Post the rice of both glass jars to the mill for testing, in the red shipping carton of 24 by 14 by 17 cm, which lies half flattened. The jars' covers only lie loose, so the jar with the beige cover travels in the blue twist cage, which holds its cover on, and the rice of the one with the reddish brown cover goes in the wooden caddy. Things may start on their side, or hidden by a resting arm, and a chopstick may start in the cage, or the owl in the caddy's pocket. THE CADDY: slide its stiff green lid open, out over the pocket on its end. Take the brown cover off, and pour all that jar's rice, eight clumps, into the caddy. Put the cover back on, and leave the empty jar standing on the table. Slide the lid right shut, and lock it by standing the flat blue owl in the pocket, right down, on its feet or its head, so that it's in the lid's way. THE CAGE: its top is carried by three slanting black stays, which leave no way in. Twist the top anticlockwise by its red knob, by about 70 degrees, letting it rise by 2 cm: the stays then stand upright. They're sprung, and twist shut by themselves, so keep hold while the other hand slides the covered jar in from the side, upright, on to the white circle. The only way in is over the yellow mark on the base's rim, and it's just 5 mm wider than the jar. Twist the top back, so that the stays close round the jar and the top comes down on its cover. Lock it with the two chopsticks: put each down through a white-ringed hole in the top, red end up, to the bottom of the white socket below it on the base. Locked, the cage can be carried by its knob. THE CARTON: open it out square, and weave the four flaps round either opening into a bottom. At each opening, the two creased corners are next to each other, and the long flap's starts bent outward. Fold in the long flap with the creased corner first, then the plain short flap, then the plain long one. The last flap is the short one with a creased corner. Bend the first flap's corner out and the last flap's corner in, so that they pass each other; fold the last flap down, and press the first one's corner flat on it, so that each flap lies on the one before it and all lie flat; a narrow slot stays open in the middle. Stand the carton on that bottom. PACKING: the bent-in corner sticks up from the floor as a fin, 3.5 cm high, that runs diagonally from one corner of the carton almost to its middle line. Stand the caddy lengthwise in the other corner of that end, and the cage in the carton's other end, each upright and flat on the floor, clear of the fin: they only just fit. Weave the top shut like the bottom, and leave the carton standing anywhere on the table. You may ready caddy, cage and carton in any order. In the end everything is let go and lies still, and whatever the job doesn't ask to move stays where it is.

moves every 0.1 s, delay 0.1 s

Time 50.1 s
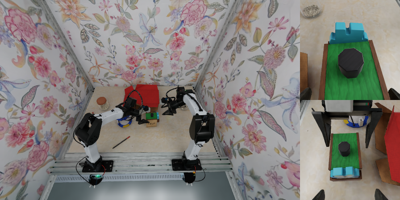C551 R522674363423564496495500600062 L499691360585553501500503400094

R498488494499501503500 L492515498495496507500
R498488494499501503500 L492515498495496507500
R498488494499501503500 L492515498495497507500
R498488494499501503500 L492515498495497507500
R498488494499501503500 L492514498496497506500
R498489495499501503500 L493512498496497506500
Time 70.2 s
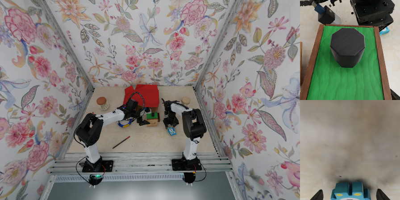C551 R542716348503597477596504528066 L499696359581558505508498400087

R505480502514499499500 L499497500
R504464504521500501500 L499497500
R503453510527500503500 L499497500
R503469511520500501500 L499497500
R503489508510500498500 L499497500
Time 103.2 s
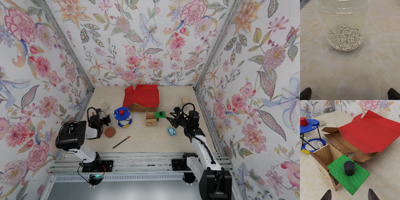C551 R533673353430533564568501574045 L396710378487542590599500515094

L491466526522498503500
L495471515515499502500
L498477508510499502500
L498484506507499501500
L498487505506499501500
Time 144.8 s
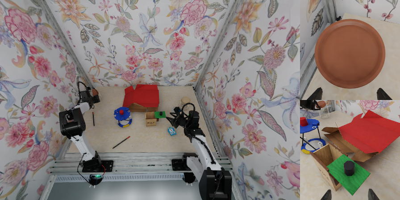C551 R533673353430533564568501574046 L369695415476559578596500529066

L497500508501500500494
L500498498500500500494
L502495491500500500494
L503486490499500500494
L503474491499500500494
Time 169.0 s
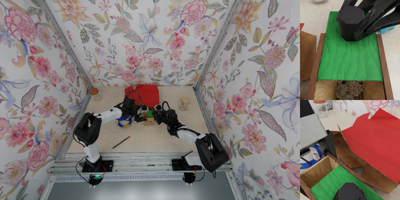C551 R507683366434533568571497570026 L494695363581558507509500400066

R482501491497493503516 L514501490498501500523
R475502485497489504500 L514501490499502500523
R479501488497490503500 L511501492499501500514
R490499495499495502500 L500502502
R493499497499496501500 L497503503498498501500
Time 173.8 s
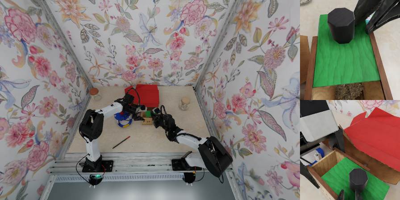C551 R504683360440532573577499564010 L490695364580560492489502401069

R503500504499504500494 L498500493496502500491
R502499504499504501500 L498500493496501500491
R502499504499503501500 L498500493496501500490
R502499504499503501500 L498500493496501500490
R502499504499503501500 L498500493496501500490
R502499504499503501500 L498500493496501500490
R502499504499503501500 L498500493496501500490
R502499504499503501500 L498499494497501500490
R502499504500503500500 L498499495497501500490
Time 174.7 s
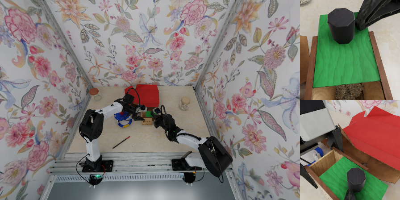C551 R504684360440533573577500563000 L490695364580560492488502401069

R502499504 L498499495
R502499504 L498499495
R502499504 L498499495
R502499504 L499499495
R502499503 L499499495
R503499503 L500499495
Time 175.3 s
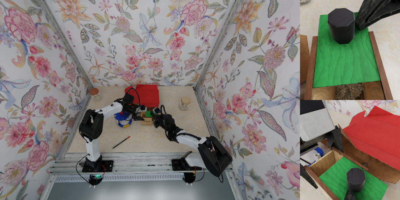C551 R504684360440533573578500563000 L490695364580560491489501401068

R503499503 L500499495
R503499503 L500499495
R504498502500503500540 L500499495
R505498501500503500540 L500499495
R505498501500502500540 L502500492498503499490
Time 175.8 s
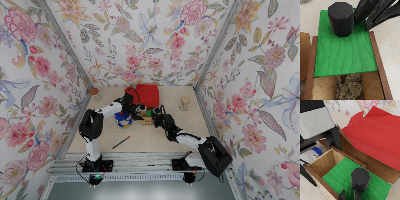C551 R505684360442533574578499562025 L488695365579560493491500400068

R502498500500501500518 L509500486499505498490
R505496502500499500511 L509500486499505498490
R508495505500498500500 L509500486499506498490
R508493506501496500500 L508500486499506498490
R508493506501496499500 L508500486499506498490
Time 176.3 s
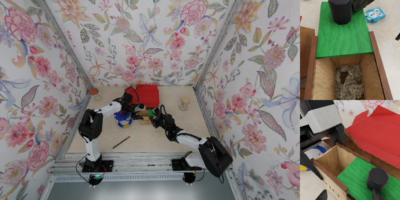C551 R503683359438533571575502566056 L487695366579561494493500400068

R505494509502497499500 L508500486500506498490
R503495512 L508500486500506498490
R500496515503500499500 L508500485500507498490
R498497516503501499500 L508500485500507498490
R497498517503502499500 L509500483500508498490
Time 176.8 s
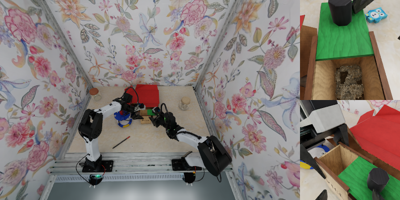C551 R503683360433534566571503570056 L487695367579561496495499400068

R498499518503503499500 L510500481500508498490
R501499516503504499500 L511500479499509498490
R504499514503505499500 L512500477499510498490
R507499512503505499500 L513500476499511498490
R507499512503505499500 L513500476499511497490
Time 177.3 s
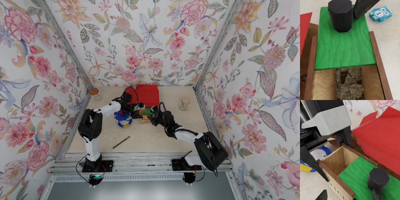C551 R500683362432534565569503572056 L486695369579561498497500400068

R507499511502505499500 L513500475499511497490
R507499511502505498500 L513500475498511497490
R508499511502505498500 L513500475498511497490
R507499511502505498500 L513500475498511497490
R508499511502505498500 L513500475498511497490
R508499511502505498500 L513500475498511497490
R507499511502505498500 L513500475499511497490
R507499511502505498500 L513500475499511497490
R507499511502505498500 L513500475498511497490
R508499511502505498500 L513500475498511497490
R508499511502505498500 L513500475498511497490
R508499511502505498500 L513500475498511497490
R507499511502505498500 L513500475498511497490
R507499511502505498500 L513500475498511497490
R508499511502505498500 L513500475498511497490
R508498511502505498500 L513500475498511497490
R508499511502505498500 L513500475498511497490
R507499511502505498500 L513500475499511497490
R507499511502505498500 L513500475498511497490
R508499511502505498500 L513500475498511497490
R508499511502505498500 L513500475498511497490
R508499511502505498500 L513500475498511497490
R507498511502505498500 L513500475499511497490
R507499511502505498500 L513500475498511497490
R508499511502505498500 L513500475498511497490
R508499511502506498500 L513500475498511497490
R508499511502505498500 L513500475498511497490
R508499511502505498500 L513500475498511497490
R508499511502505498500 L513500475499511497490
R508499511502505498500 L513500475498511497490
R508499511502505498500 L513500475498511497490
R507499511502505498500 L513500475498511497490
R507499511502505498500 L513500475498511497490
R508498511502505498500 L513500475498511497490
R508499511502505498500 L513500475498511497490
R508499511502505498500 L513500475498511497490
R508499511502505498500 L513500475498511497490
R508499511502505498500 L513500475498511497490
R508499511502505498500 L513500475498511497490
R501492494499498500500 L495499507501497500490
R494485477496492502500 L477498540503483504490
R497477476496492502500 L479498537503484503490
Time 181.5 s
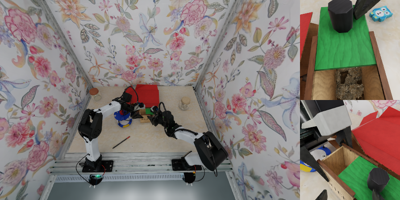C551 R500683362432534564569503572056 L486695369579562498498500400068

R499469478498493503500 L483498531503487503490
R504468483500494503500 L488499524504490503490
R507473484500494502500 L493500520505493503490
R513479484501494502500 L496500517505494503490
R516483484501493501500 L498500515505494503490
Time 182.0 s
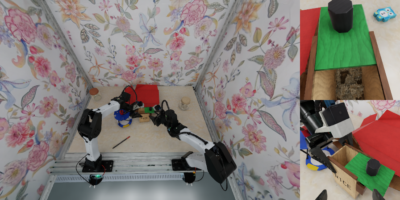C551 R504675358432536564569505572056 L484695371579562500502498400068

R518484483502492501500 L502500512505495502490
R518487482503491501500 L504500510505495502490
R517488480503490501500 L509500506505495501490
R517491479503490500500 L512500503505496501490
R516494477502489500500 L514500501504495501490
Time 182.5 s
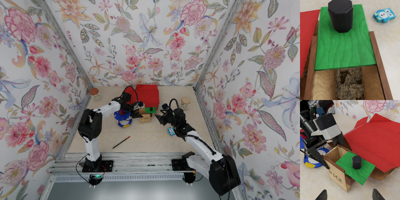C551 R515670357432534566571505570056 L486695370579561500502498400068

R516495476502489500500 L514499499503495501490
R516496476502488500500 L514499498503495501490
R515496476502488500500 L513499497503495501490
R505498479502488500500 L512499498503494501490
R496498481502488500500 L511499499503494501490
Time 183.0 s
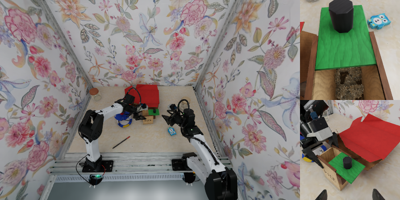C551 R527668354433534566571504570056 L493695366580560498499498400068

R490496485503489501500 L510499501503494501490
R490495487503491501500 L509499502503494501490
R491493489504492501500 L506499503503494501490
R492493490504493501500 L505499504503494501490
R491496492504493501500 L502500505503495501490
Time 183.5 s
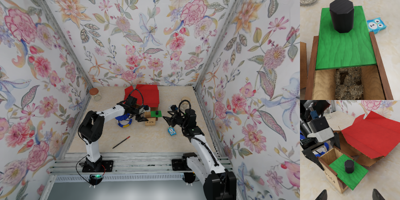C551 R528669353431535563569504572056 L497695362581559497499497400068

R490500493504493501500 L501500506503495502490
R490503496504494501500 L501500504503496502490
R489507498504494501500 L502501502503497502490
R489507499505495501500 L502501501502497501490
R490506500505496500500 L501501500502498501490
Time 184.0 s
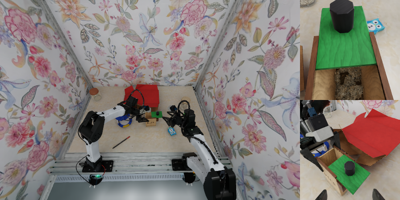C551 R527671353431536562568505573056 L498695361581559496498497400068

R491504501506497501500 L500501500502498501490
R491503502506497501500 L501501499
R491504502505497501500 L501502498
R491504501505497501500 L501501497501499501490
R492500499505496502500 L501501498
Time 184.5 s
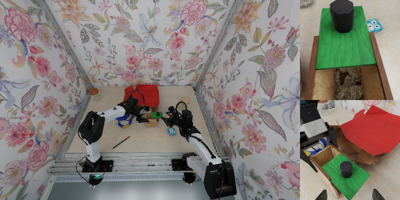C551 R525676355432536563569503573056 L499695360581559496496498400068

R493497497505496502500
R493494496505496502500
R493494495504496502500
R493496494504496502500 L499501501501497501490
R493496494503495502500 L499501501501497501490
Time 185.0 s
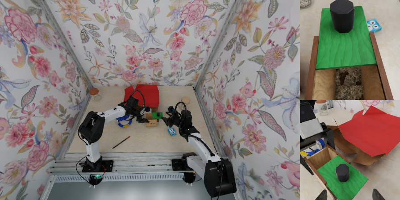C551 R525677356432536564569502572056 L499695359581559495495498400068

R493496494503495502500 L499501502501497501490
R493496494503495502500 L499501503500497502490
R493495494503495502500 L499501503500497502490
R493495494503495502500 L499501503500497502490
R493495494503495502500 L499501503500497502490
R493495494503495502500 L499501504500497502490
R493495494503495502500 L499501503500497502490
R493496493503495502500 L499501503500497501490
R494496494503496501500 L499501503500497502490
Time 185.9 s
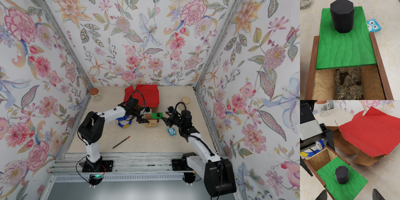C551 R525677356432535564569501573056 L499695359581558496495499400068

R496496495502497501500 L499501503500497502490
R497495497502498501500 L498501503
R498496497 L498501503
R498496497 L498501503
R498497497 L498501503
R498497497 L498501503
R498497497 L498501503
R498497497 L498501503
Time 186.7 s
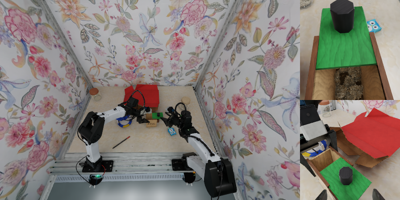C551 R524677356430534563568501574056 L499695359581559496496498400068

R498497497 L498501503
R498497497 L498502503
R498499498 L498502503
L498502503
L498501503
